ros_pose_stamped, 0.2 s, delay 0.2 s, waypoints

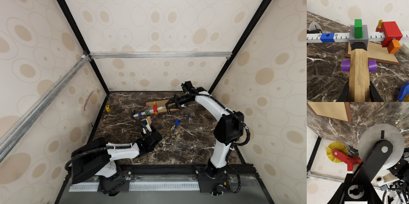R 382 -45 219, 0 82 -57, -96 -16 -23, 30. L 277 85 131, 95 -1 -32, 9 -94 32, 28. Camera -55 64 799, 63 -1 -77, -1 -100 0
right_pose: {position: {x: 0.3824, y: -0.0453, z: 0.2188}, orientation: {x: -0.707, y: 0.533, z: 0.279, w: 0.371}}
right_gripper: {position: 0.0299}
left_pose: {position: {x: 0.2767, y: 0.0849, z: 0.1313}, orientation: {x: 0.801, y: 0.132, z: 0.575, w: 0.103}}
left_gripper: {position: 0.0277}

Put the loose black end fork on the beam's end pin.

right_pose: {position: {x: 0.3835, y: -0.0427, z: 0.2181}, orientation: {x: -0.709, y: 0.536, z: 0.275, w: 0.367}}
right_gripper: {position: 0.0000}
left_pose: {position: {x: 0.2769, y: 0.0845, z: 0.1310}, orientation: {x: 0.803, y: 0.129, z: 0.572, w: 0.104}}
left_gripper: {position: 0.0000}
